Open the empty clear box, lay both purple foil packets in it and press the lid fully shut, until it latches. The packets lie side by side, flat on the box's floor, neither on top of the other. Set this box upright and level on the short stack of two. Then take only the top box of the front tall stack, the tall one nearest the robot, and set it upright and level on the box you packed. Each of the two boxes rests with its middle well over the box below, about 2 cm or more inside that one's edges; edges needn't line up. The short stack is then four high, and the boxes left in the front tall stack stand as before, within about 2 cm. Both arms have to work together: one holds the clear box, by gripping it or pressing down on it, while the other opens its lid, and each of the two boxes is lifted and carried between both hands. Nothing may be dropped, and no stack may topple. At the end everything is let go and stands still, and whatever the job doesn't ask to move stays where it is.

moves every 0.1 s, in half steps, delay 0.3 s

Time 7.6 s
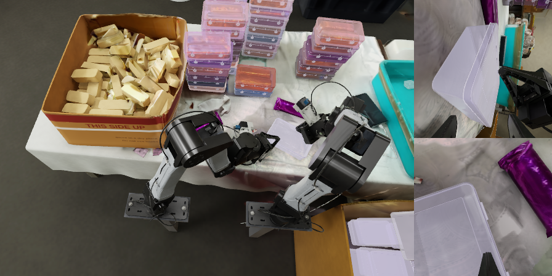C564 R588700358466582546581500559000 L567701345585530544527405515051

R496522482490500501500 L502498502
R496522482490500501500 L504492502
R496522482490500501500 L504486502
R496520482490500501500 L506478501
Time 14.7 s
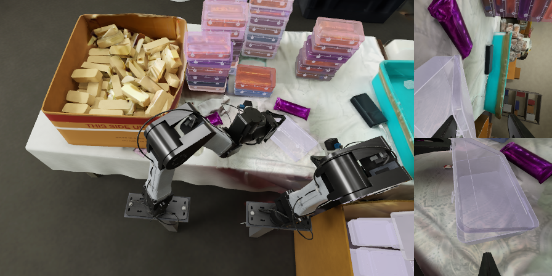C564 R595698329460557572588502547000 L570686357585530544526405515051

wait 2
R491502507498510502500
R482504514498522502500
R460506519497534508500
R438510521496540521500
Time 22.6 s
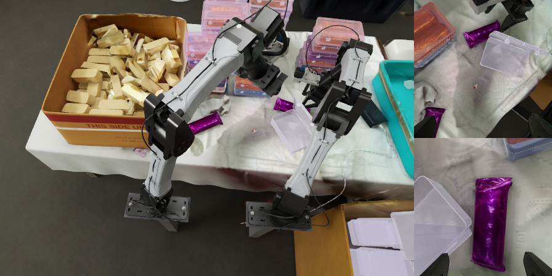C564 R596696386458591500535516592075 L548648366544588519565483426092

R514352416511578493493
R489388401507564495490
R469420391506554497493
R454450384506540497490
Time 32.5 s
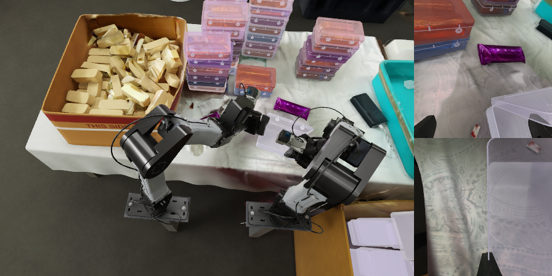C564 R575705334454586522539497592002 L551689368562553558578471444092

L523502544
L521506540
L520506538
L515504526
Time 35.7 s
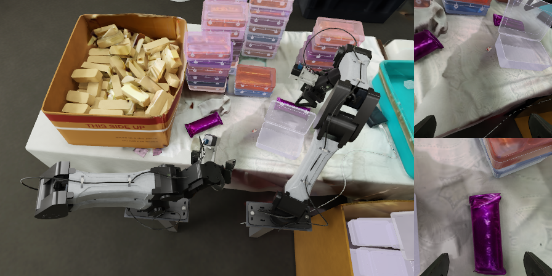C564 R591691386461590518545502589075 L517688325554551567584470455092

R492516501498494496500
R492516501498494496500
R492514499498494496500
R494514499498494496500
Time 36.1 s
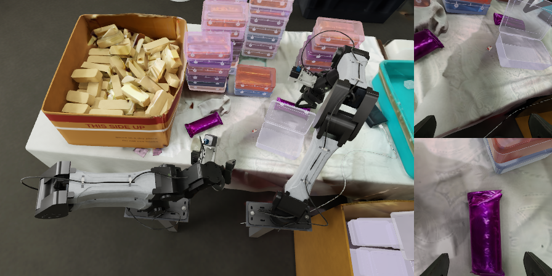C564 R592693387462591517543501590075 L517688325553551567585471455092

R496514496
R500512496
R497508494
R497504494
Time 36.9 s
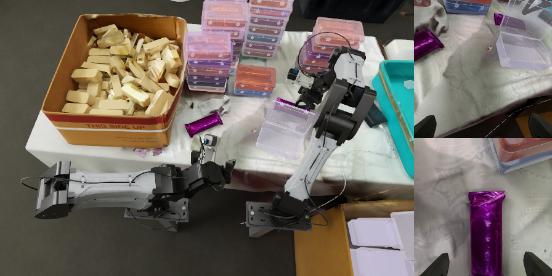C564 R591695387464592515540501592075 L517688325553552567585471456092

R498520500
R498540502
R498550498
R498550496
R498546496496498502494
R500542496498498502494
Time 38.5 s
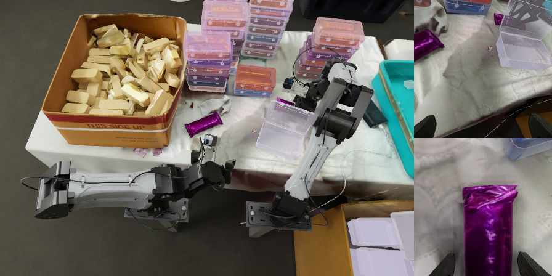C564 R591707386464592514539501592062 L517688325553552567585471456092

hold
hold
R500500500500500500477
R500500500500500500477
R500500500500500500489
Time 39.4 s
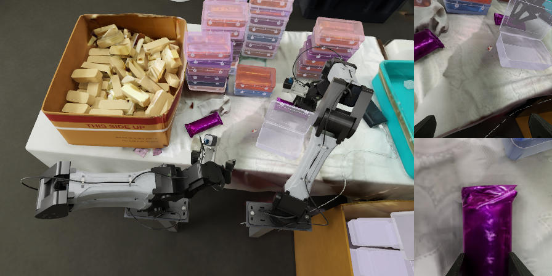C564 R591708386464592514539501592042 L517688325553552567585471456092

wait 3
R500474502
R502450504
R505418506507502495490
R512396513517502486490
R507364493525504473490
R508326483540502459490
R498312464547496450490
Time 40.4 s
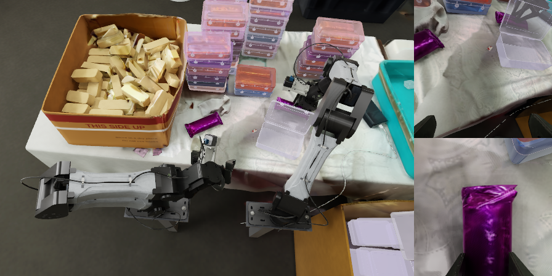C564 R590704385462592511539505592042 L517688325553552567585471456092

R490328451546492448490
R485366437540486447490
R484392429536480448490
R482422417534478448490
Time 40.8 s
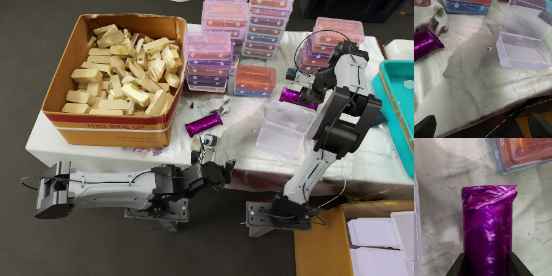C564 R589682381479594527536482591042 L517688325553552567585471456092

R482438413534478448490
R477470404529480456490
R472494401526484463490
R470530401520494484490
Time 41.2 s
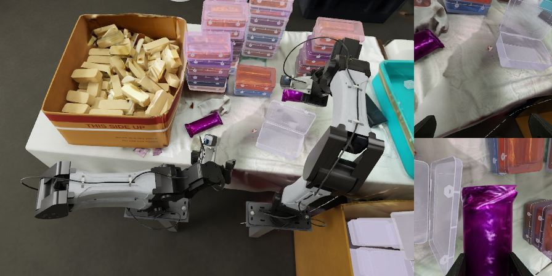C564 R585667370498589545519456588042 L517688325553552567585471456092

R467554405516502502490
R471582437505510528490
R468598467498514549490
R478590501494518557490
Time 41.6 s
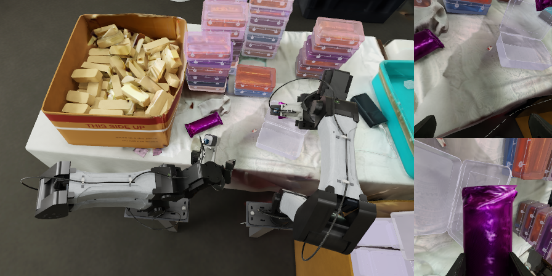C564 R579670353505582557504443582042 L517688325553552567585471456092

R480576516493518557490
R482548522495514547490
R486530518498512538490
R489510511501508524490
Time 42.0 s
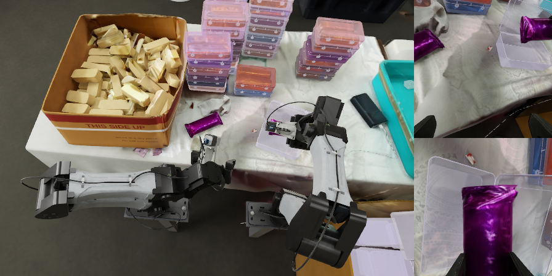C564 R575687348493584554520448583042 L517688325553552567585471456092

R494498505504506516490
R496492502505506509490
R500490502505504506490
R500492502504504504490
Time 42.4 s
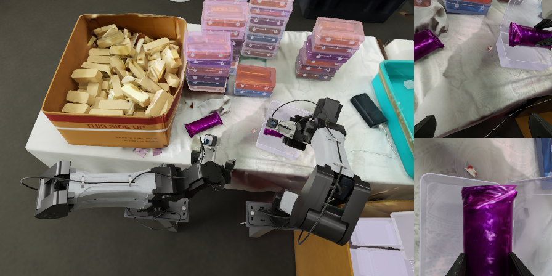C564 R573693351481584551531456584042 L517688325553552567585471456092

R502490502504504504490
R502492502504504504490
R502492502
R500492502
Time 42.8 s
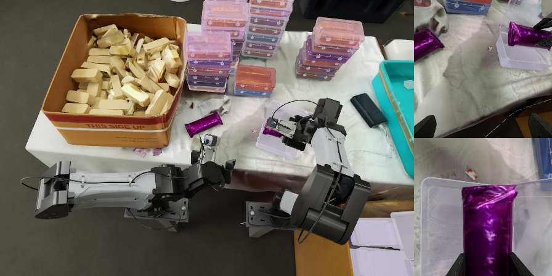C564 R573693351479583551533457584042 L517688325553552567585471456092

R500494502
hold
hold
hold
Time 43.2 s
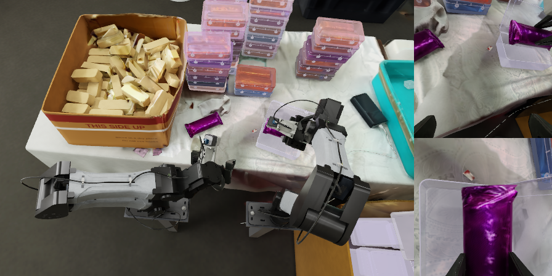C564 R573693351479583552535456583042 L517688325553552567585471456092

hold
R500508500
R500518502
R498530500
R498538498
R497548494494502501490
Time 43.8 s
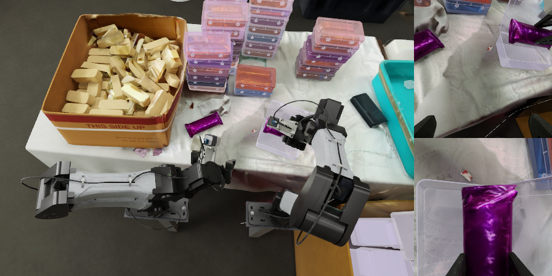C564 R573693351479582554534455582042 L517688325553552567585471456092

R495552493492502503490
R495548493492500503490
R497544494492500501490
R497538494494500501490
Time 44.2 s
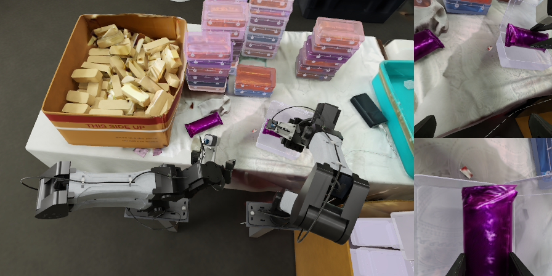C564 R573697352480581556535452581042 L517688325553552567585471456092

R497536494494500501490
R497528494492500501490
R497520494492498501490
R498512496494498501514
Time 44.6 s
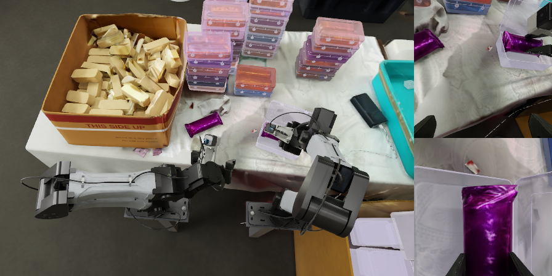C564 R573703352480581556535453581042 L517688325553552567585471456092

R498510498
R498510498496498500496
R498510498496498500487
R498508498496498498494
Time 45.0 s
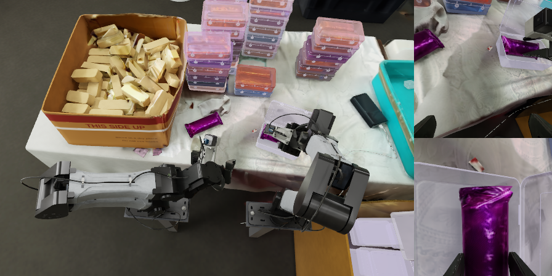C564 R573704352480581555535454581049 L517688325553552567585471456092

R498504498
R502504498
R502504500
R502504500498500498508
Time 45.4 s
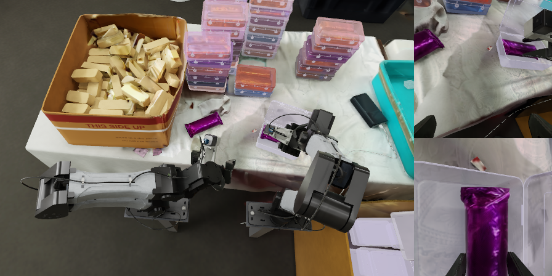C564 R573705351480582554535455582042 L517688325553552567585471456092

R502504500498500498508
hold
hold
hold
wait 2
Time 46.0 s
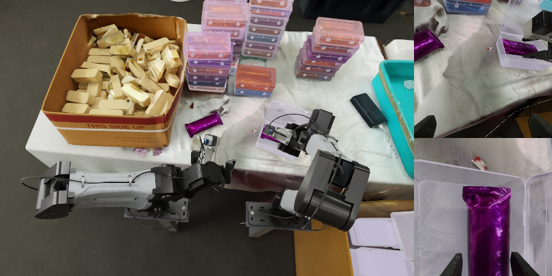C564 R573705351479582553535455582049 L517688325553552567585471456092

hold
R502502502502502498496
R503502506506502497500
R503504506506502497492
R502506504506502499494
R498506502508500501492
R498506502508500501493
R496508496504500502493
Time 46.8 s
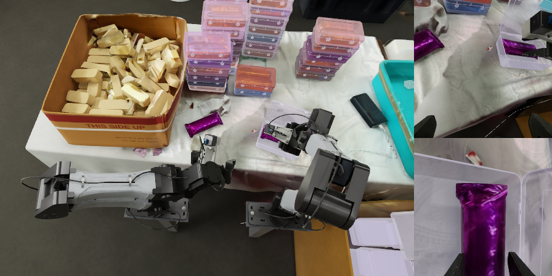C564 R574705353482582555534453581044 L517688325553552567585471456092

R493508493
R493488493
R493468495
R494446501
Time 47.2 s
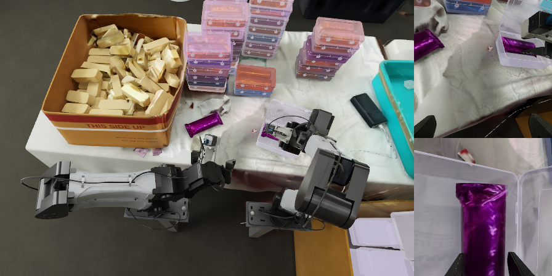C564 R575705354484580558533449579043 L517688325553552567585471456092

R497426510508500501490
R492422521507508507506
R483424524504518514500
R461436515489536529514
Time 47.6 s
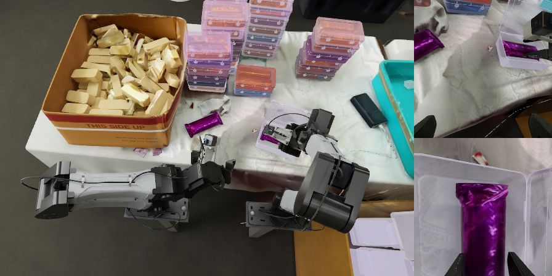C564 R574704351482584552534456583043 L517688325553552567585471456092

R447440508476550539500
R435442514469562544500
R430448518463568543492
R426460523458574539500
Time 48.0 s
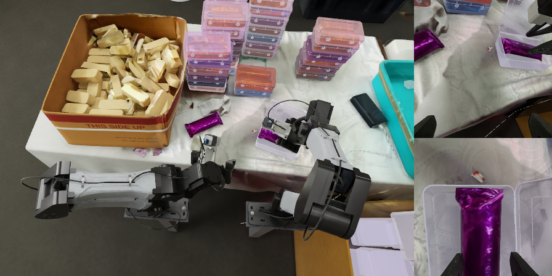C564 R569698350479587545544468584052 L517688325553552567585471456092

R424468523456578535500
R425470529455582531508
R423470531455584527508
R422474535458586521509
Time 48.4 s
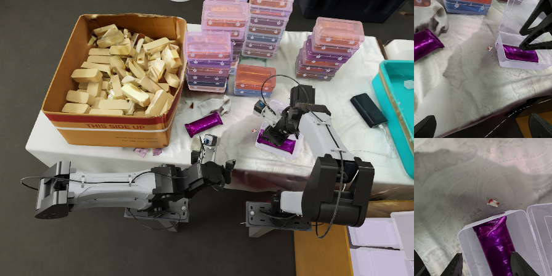C564 R556693350474592528569497572049 L517688325553552567585471456092

R418474538460586517506
R418478538463590510508
R418478540464592504505
R420480537468594500507
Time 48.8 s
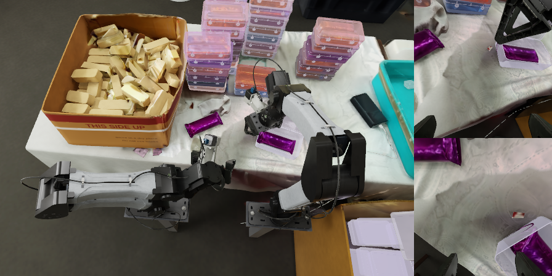C564 R543691353474596512589520541060 L517688325553552567585471456092

R420484539471594497505
R422486539477596495507
R422490541479598492505
R424494539484600488500
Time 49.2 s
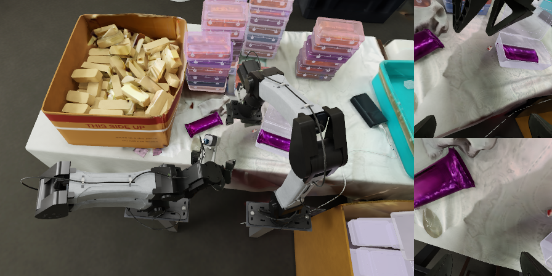C564 R529690358478597500597522499069 L517688325553552567585471456092

R424498541488602485500
R434502538494598483500
R444508537496596482500
R459510533500584482500
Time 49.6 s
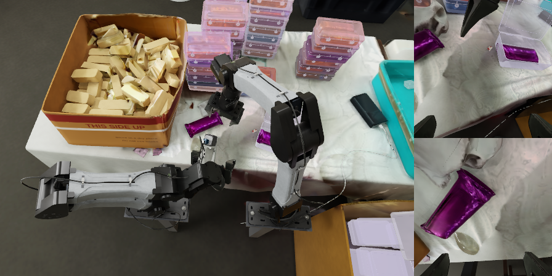C564 R515691363485599496589512456075 L517688325553552567585471456092

R467510530502574484500
R477504525505558487500
R482500522505546491500
R490494517506530497500
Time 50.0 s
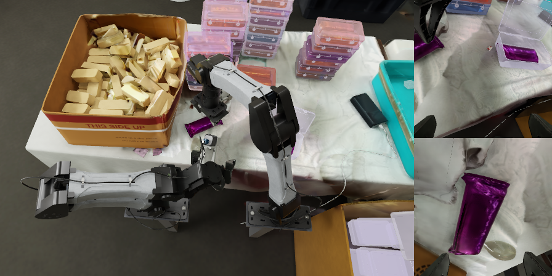C564 R506694366496600495565499424075 L517688325553552567585471456092

R494492515506520499500
R497490512506512501500
R495490511506508501500
R495490511504504502500
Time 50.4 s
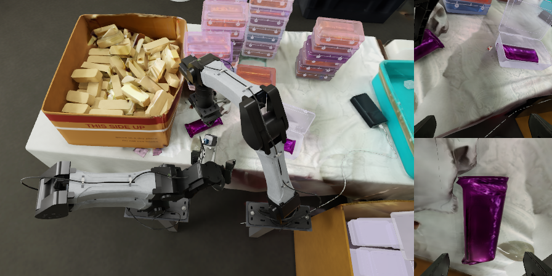C564 R504696368501600495548495412075 L517688325553552567585471456092

R495490511504504504500
R497492508
R498496504
R500496502
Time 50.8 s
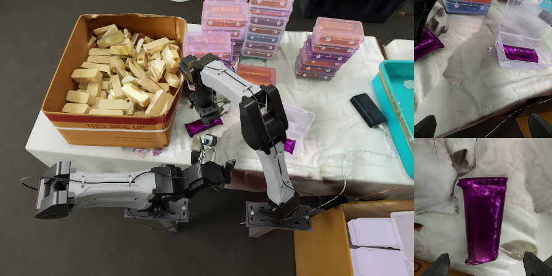C564 R504696368501600497545496411075 L517688325553552567585471456092

R500496502
R500496502
R500496502
hold
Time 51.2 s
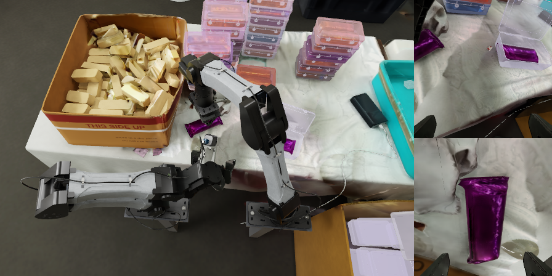C564 R504695369501600497544497410075 L517688325553552567585471456092

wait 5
R523482487499506506500
R545466475499512512500
R589458448494524515500
R619454434490534515500
R634470422485542512493
R635490416485544510493
R633506410487546508494
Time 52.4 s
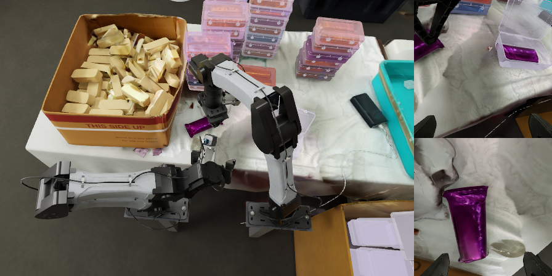C564 R513691364497600495538497407075 L517688325553552567585471456092

R633512410491550505500
R627518413496552502500
R623524413500554502500
R604534424504550502500
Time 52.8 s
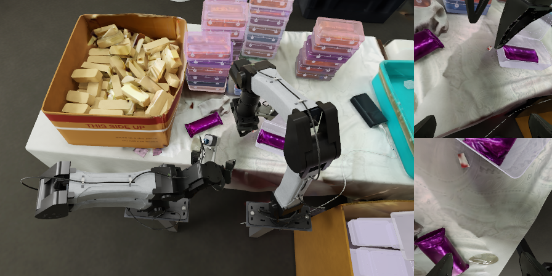C564 R537689352492599491513492401067 L517688325553552567585471456092

R587542434506546499500
R558542447504534500500
R541540455500526500500
R521528469498516500500
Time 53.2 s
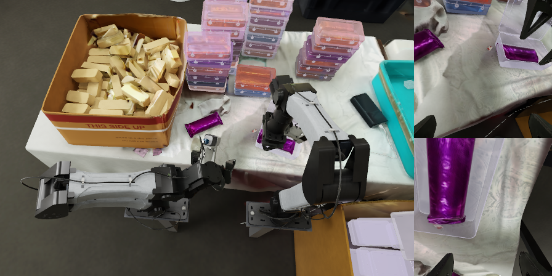C564 R558691340489599498482496402066 L517688325553552567585471456092

R509518477496508500500
R502512484
R502512486
R502512486
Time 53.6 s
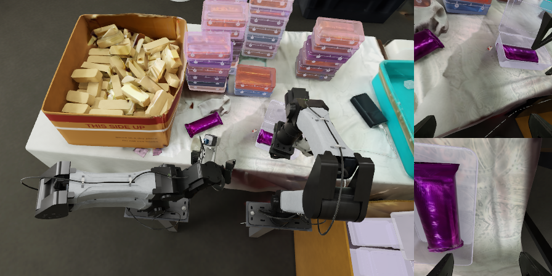C564 R564695335489599502470499405066 L517688325553552567585471456092

R502512486
R501508488
R501504494
R500502496
hold
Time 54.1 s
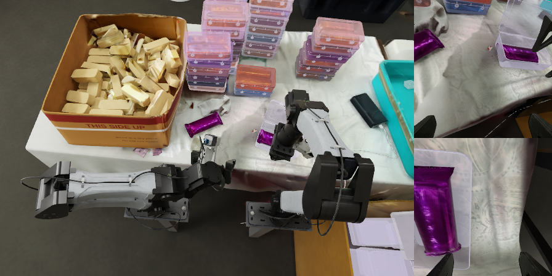C564 R565697334489599501469498405066 L517688325553552567585471456092

hold
hold
hold
R500516500
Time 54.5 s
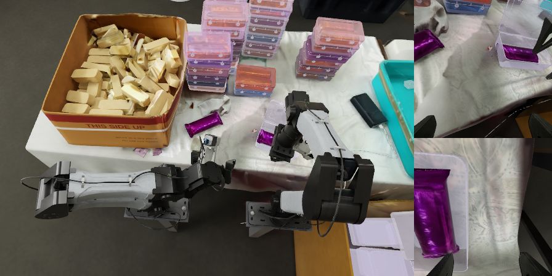C564 R565697333489599501468498405066 L517688325553552567585471456092

R498530498
R497540494
R497544492
R497544494
R497544492494500501500
R502534502494500501500
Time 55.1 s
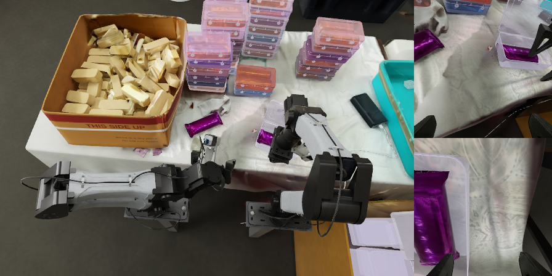C564 R565701334489599504468500405066 L517688325553552567585471456092

R507524509494500501500
R512516521494500501500
R517508526
R516500536
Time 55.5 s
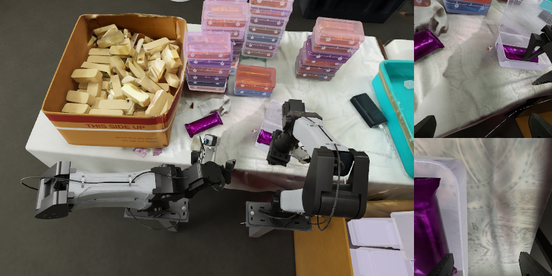C564 R565707334489599504467500405066 L517688325553552567585471456092

R517492542504496500500
R515492541504494500500
R515492539504494500500
R510494531502494500500
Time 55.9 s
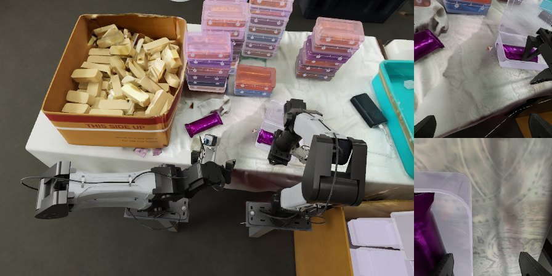C564 R567709336489599500465496406066 L517688325553552567585471456092

R507494525
R502480514
R499466506
R499442510
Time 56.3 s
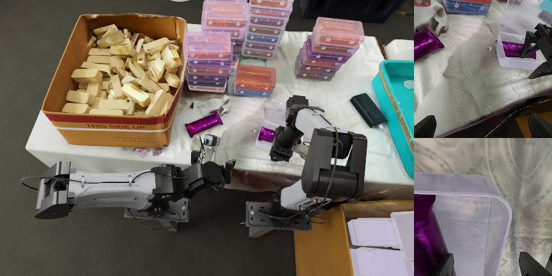C564 R569709338489599500466496406066 L517688325553552567585471456092

R498422518508496499500
R474414539508484499500
R449416550502470498500
R407432567500454500500
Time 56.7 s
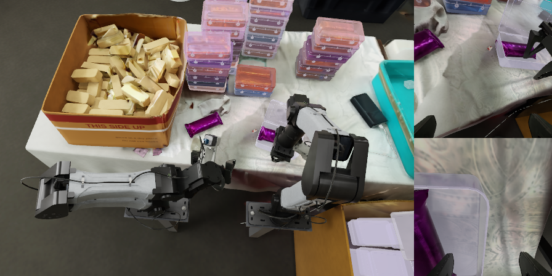C564 R568705336489599497466493406066 L517688325553552567585471456092

R382452576496446502500
R364472576494444503506
R356480575498446502506
R349486574504448502506
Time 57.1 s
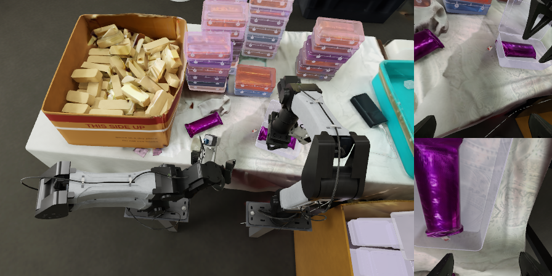C564 R558692343489599496483494402066 L517688325553552567585471456092

R349492570506452501500
R353500565508454499500
R358510563512456497500
R379522554511462491500
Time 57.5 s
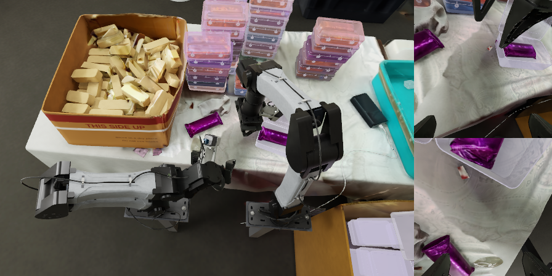C564 R534689356491599492514494401074 L517688325553552567585471456092

R399530546509468487500
R432532536506476485500
R453532528504480485500
R474520517503486490500
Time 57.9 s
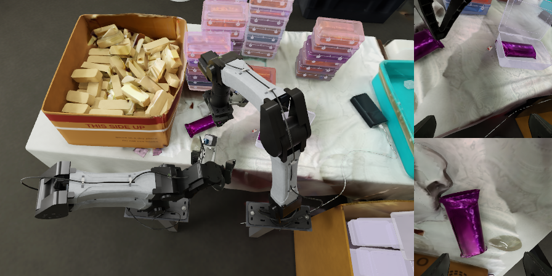C564 R511690365493600496535499406074 L517688325553552567585471456092

R485512514503490492500
R491506507502492496500
R491506507502492496500
R489506505502492496500
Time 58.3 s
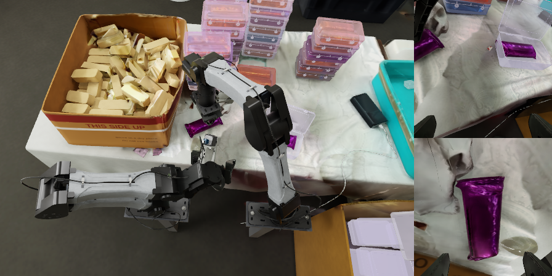C564 R505694368498600497541498409074 L517688325553552567585471456092

R489506505502494496500
R492508503500494498500
R496506500
hold
